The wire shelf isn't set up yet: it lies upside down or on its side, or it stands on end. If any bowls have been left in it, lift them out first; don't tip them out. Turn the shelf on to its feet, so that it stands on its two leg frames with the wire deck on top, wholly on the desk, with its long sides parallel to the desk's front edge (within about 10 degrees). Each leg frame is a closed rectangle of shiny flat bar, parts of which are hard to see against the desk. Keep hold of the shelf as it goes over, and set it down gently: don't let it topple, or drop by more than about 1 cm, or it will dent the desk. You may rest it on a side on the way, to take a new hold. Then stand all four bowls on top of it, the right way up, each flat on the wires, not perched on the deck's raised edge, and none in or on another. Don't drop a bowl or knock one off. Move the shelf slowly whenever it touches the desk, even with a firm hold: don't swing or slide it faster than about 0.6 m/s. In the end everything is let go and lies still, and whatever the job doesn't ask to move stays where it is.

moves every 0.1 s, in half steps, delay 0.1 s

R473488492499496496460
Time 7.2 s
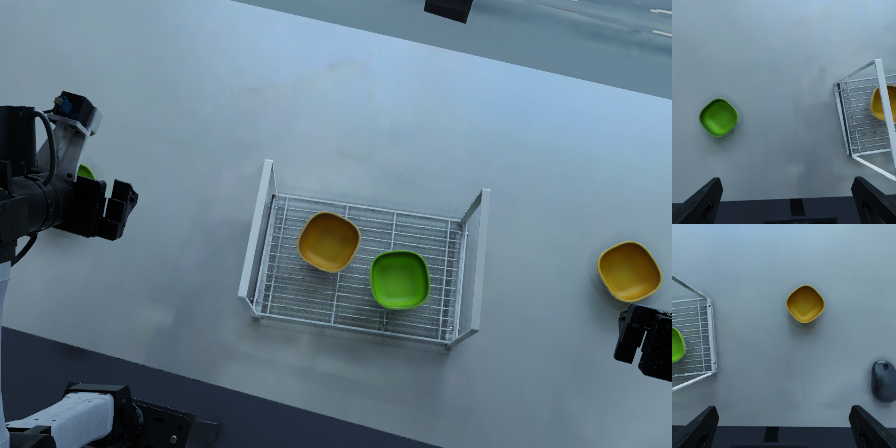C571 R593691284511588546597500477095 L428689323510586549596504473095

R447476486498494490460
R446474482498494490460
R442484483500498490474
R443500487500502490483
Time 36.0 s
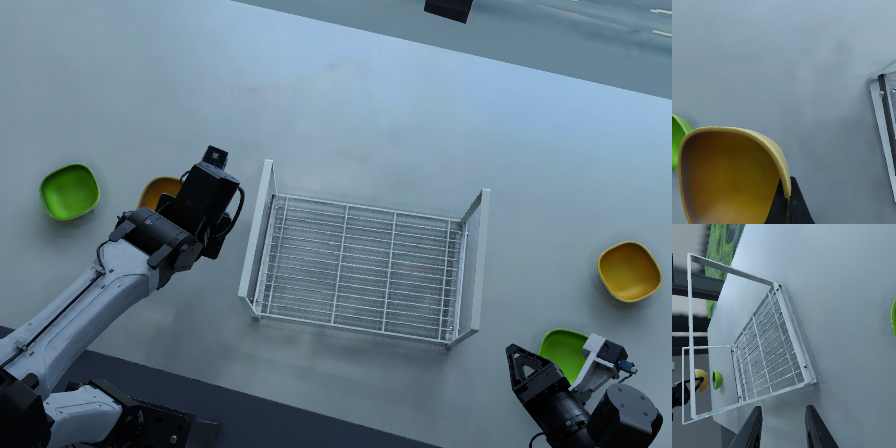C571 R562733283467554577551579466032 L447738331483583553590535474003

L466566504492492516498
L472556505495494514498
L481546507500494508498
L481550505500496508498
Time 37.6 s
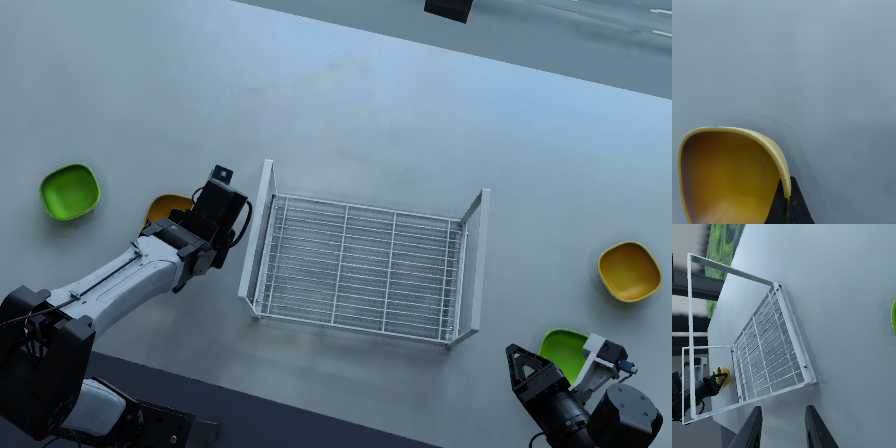C571 R562733283467554577551579466032 L444759332476584549588540475003

L482512494496496507498
L482512492496496507498
L484512492496496507498
L488506493497498505498
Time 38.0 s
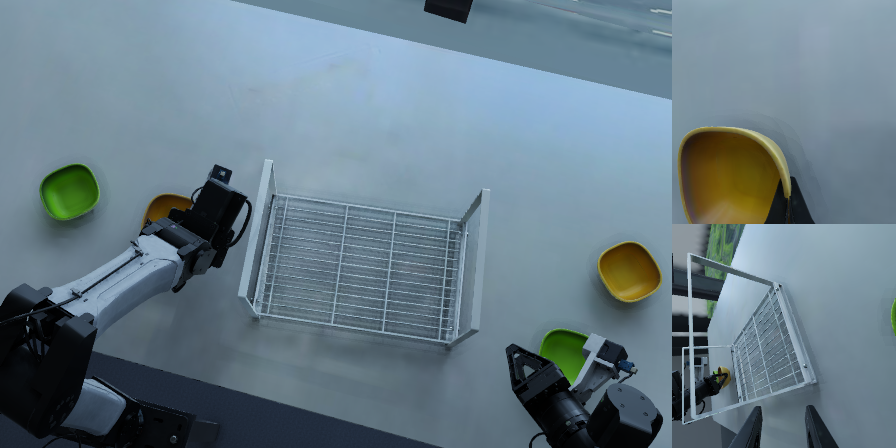C571 R562733283467554577551579466032 L443759332475584549588541475003

L493504496
L495502495
L497502497
hold
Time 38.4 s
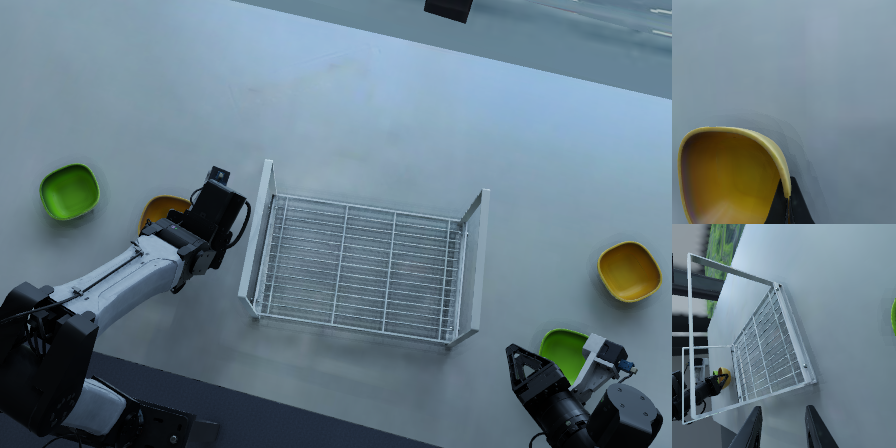C571 R562733283467554577551579466032 L442760332473584548587542476003

hold
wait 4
L502500500500500500523
L502500500500500500523
L500500500500500500516
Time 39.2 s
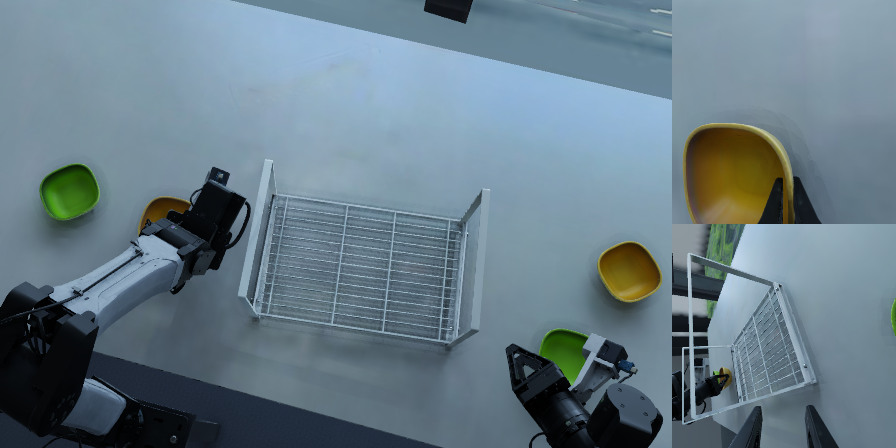C571 R562733283467554577551579466032 L442760332473584548587542476016

L500500500
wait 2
R500492516505498505500 L506476492
R499482531509498512500 L510454483
R496470552516496523500 L517430477502496491509
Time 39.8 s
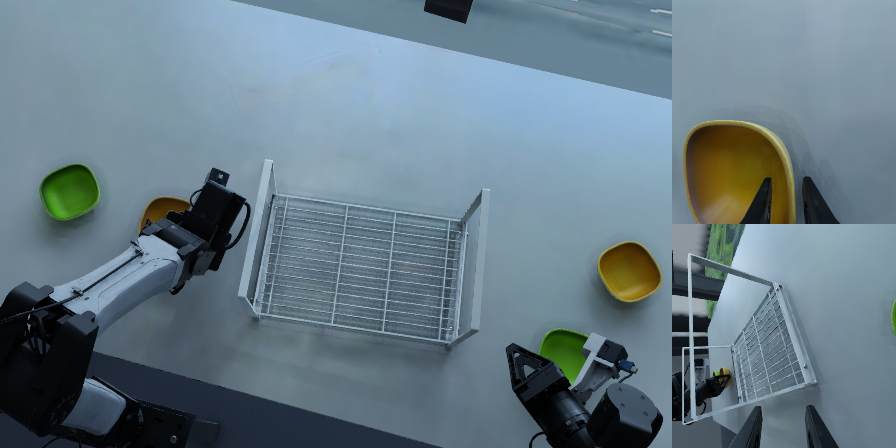C571 R562733283466554577550580467032 L441760330472584546587543475024

R494456565524494529500 L528408479507490480509
R493446570529492532500 L530426486508484465500
R491438570533490533500 L528458489503480456500
R489436564535486535500 L528484489500478449500
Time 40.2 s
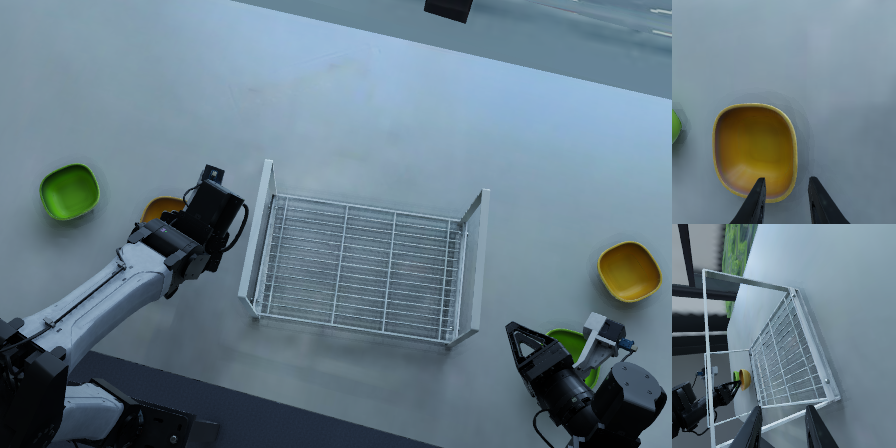C571 R561731291458545579539587471032 L444750328477585548591537479032

R488438561533484535500 L529492493501478444500
R486440551533480533500 L532490494502480442500
R481444542530478532500 L539482501505480439500
R481450531530474530500 L545474507509482436500
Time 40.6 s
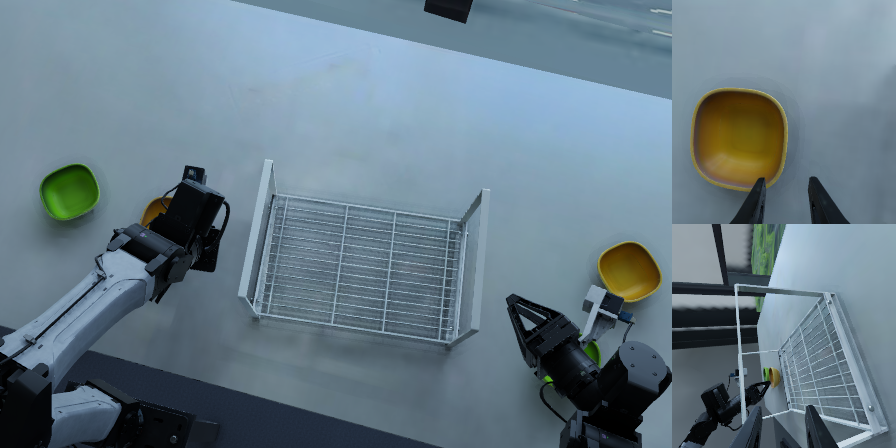C571 R560727300447529580524595481032 L445749326489589544598517490032

R479454524528472530500 L546470509508482434500
R479464514525468527500 L546466509508484434500
R476470504525464525500 L548462511510486434500
R476472510522462521500 L550456510510488434500
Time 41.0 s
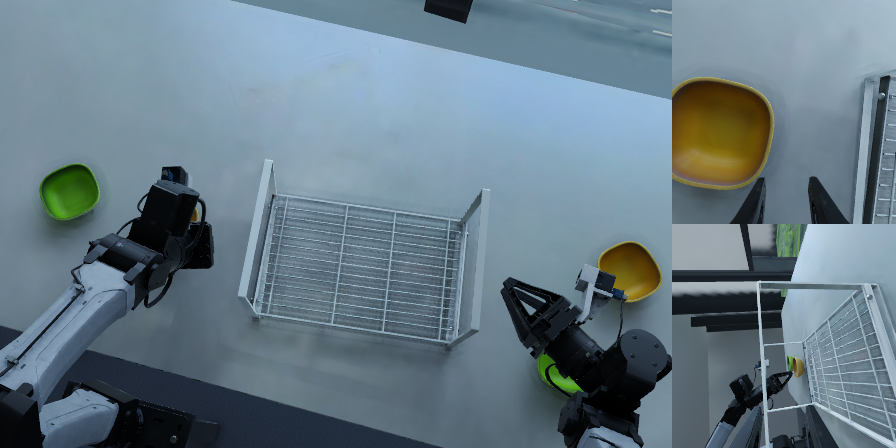C571 R558724305435513575510599491032 L448747326508589545600491501032

R478474518519460520500 L548450509510488434500
R483472513517470510500 L546444509510490434500
R485474499516480504500 L545440507512492433500
R486480487513488501500 L545436505512496433500
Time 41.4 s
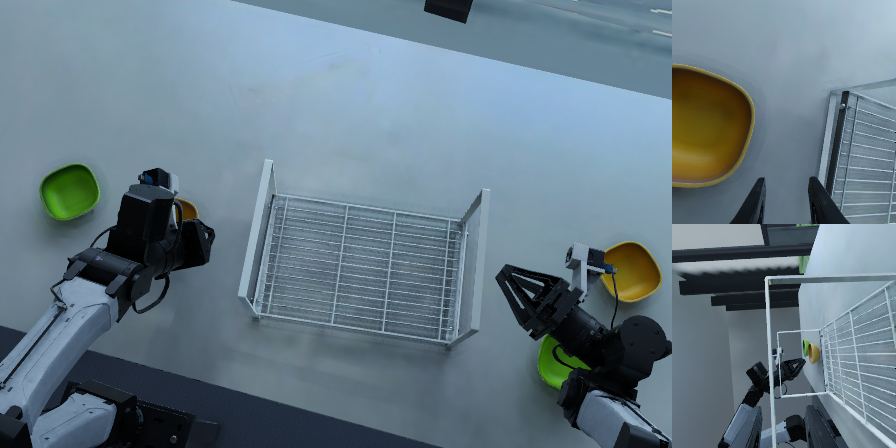C571 R557722309425502566500600497032 L450743326526584548593465510032

R491490488506492500500 L544430503512498433500
R491500490502494500500 L543424500512500433500
R494506491 L542418496512502433500
R494506493 L539416490512506433500
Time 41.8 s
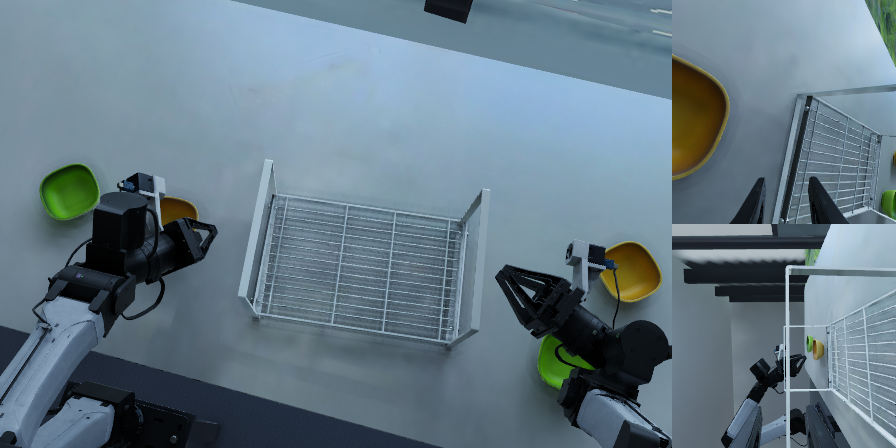C571 R556719308422499563501600502032 L453737325545573552580441514032

R497506495 L536412487514510433500
R497506497 L534410479515514435500
R497506497 L533408473515518435500
R500506498 L539414484515522436500
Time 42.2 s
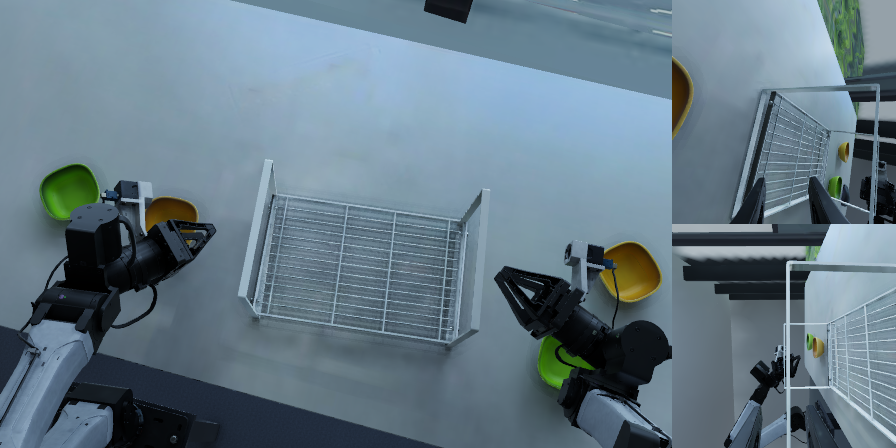C571 R555719308422499562501600502032 L454729323562557554560421515032

R500506498 L542422496515526436500
R500506498 L548436501514532439500
R500504498 L544440502517536442500
L540440488518540446500
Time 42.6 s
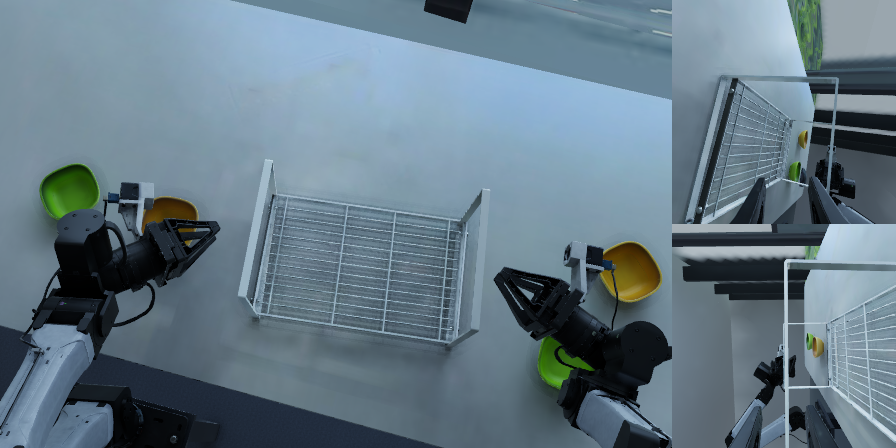C571 R555720308422499562500600502032 L457725323578538550536408514032

L535436475522544449500
L529438466523542459500
L521442462524538471500
L515446461526534479500
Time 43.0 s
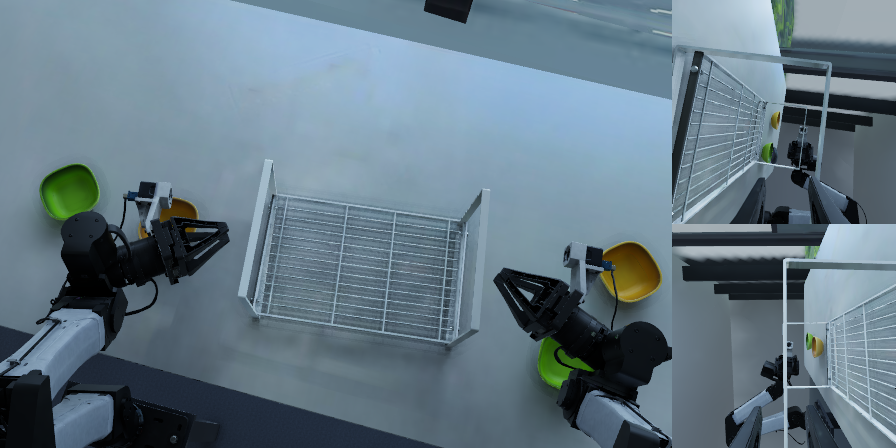C571 R555720308422499562501600502032 L460724322590520538516402513032

L511456462523530484500
L509472463517526487500
L507476463514524490500
L506474468515522492500
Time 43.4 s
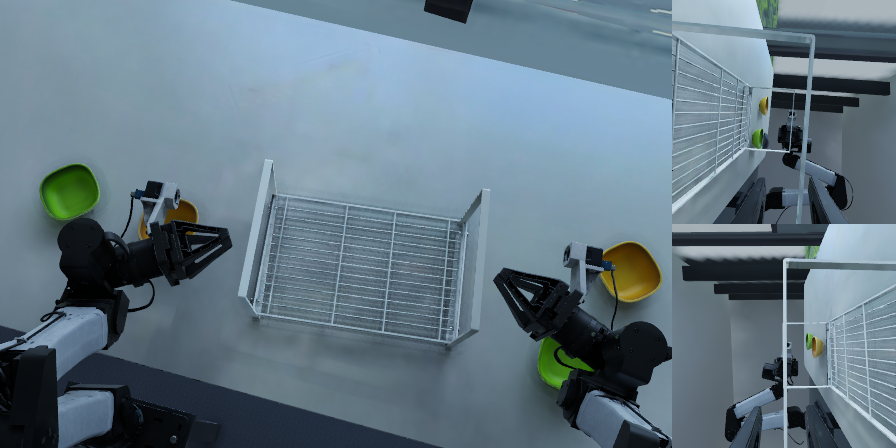C571 R555720308422499562501600502032 L461721318595512530510401508032

L506476476515518494500
L505480480513514495500
L504482483512512497500
L502482483512510497500
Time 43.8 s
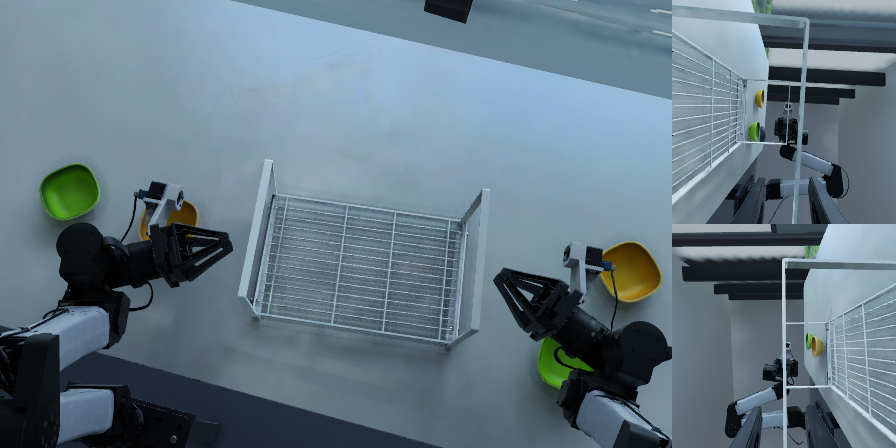C571 R555720308422499562501600502032 L461720317596509526507400506032

L502482485512510499500
L502484485512510499500
L503488487510508500500
L502488491508504500500
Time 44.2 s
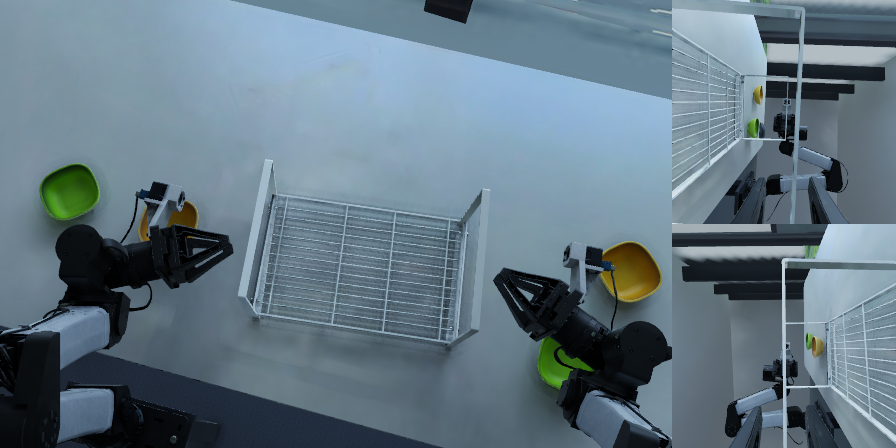C571 R555720308422499562501600502032 L461719315597507523507400504032

L501492496
L500496498
hold
hold
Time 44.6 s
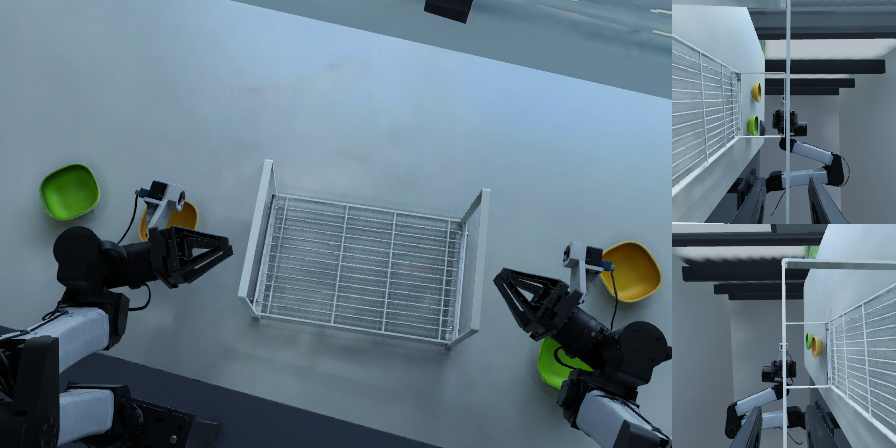C571 R555720308422499562501600502032 L461718314597506522507400500032

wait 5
R486500503 L516500504
R470500505 L532500504
R458500506500500502500 L545498505
R456500507 L551498508
R465496509 L547496515
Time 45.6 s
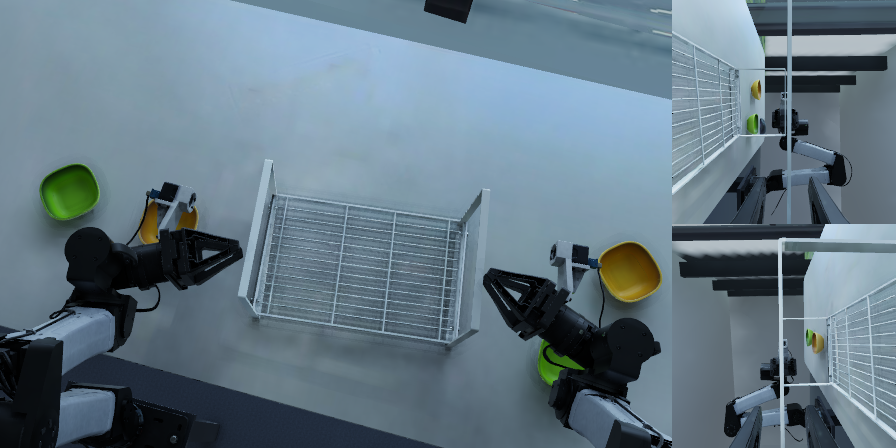C571 R550721308420500560500600501032 L466718313598507520507400500032

R470494512502506501500 L546494520500494498500
R484492510502506501500 L531492523500494498500
R488492509502506501500 L524488523501494496500
R489494507502506501500 L521484519503494497500
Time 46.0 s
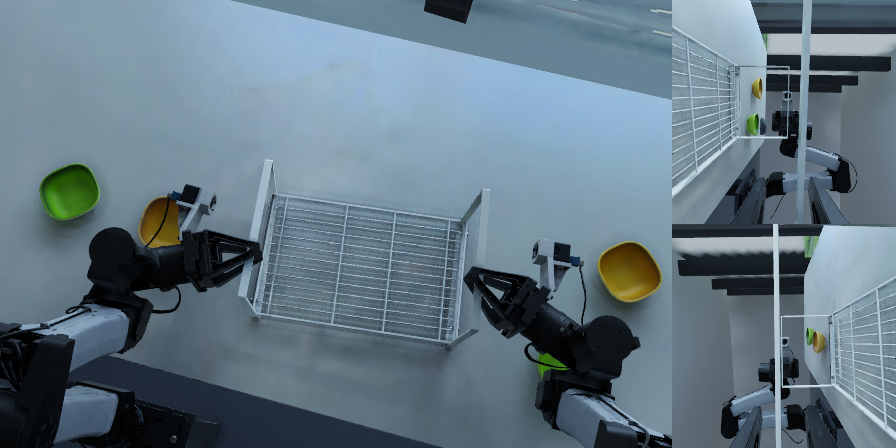C571 R544721308420500560500600501032 L472720313598508520508400502032

R491494504 L518484516505496497500
R495494503 L514482513505498497500
R501492504 L506484515503496497500
R500492502 L505484513
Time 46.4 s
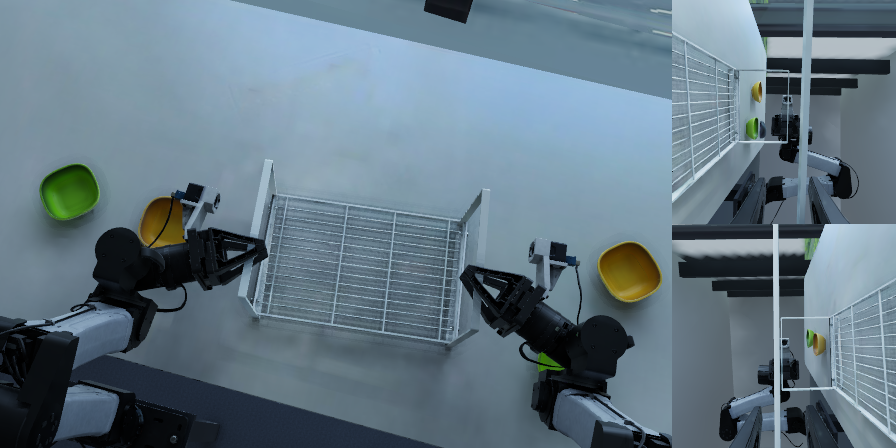C571 R543721309421500561500600501032 L474719314597508521508400502032

R500492500 L507484511
R500494500 L507484511
R500494500 L506486507
R498494500 L503492503
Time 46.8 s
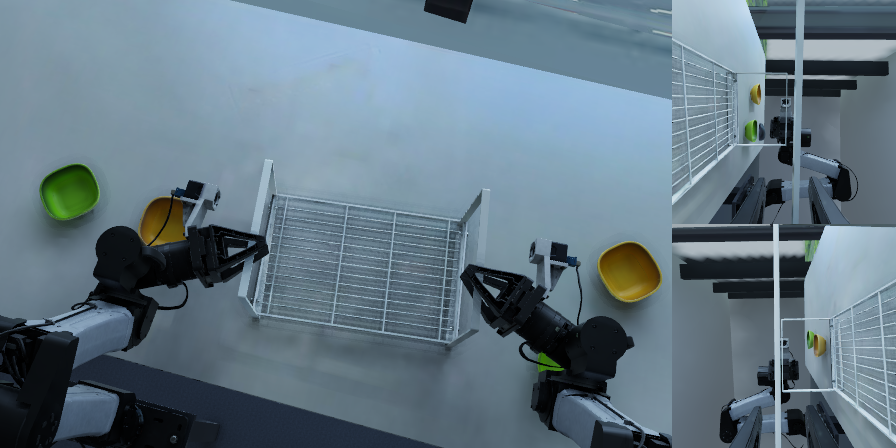C571 R543721309421499562500600501032 L474718315597507522507400502032

R498496500500500502467 L502496501501500498467
R500498500500500500467 L500498500502502500467
R500498500500500500487 L500500500502502500487
hold
